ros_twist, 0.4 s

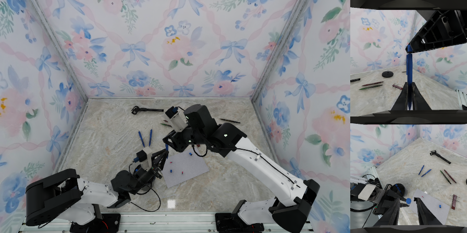R 235 -4 315, 34 70 -63, 79 -58 -22, 35. L 214 10 239, 69 -69 24, -72 -66 19, 9. Camera -126 -18 888, 63 -1 -78, -1 -100 1

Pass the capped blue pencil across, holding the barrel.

right_twist: {linear: {x: -0.008, y: 0.001, z: -0.035}, angular: {x: 0.00, y: 0.00, z: 0.00}}
right_gripper: {position: 0.036}
left_twist: {linear: {x: 0.001, y: -0.001, z: -0.001}, angular: {x: 0.01, y: 0.00, z: 0.00}}
left_gripper: {position: 0.000}
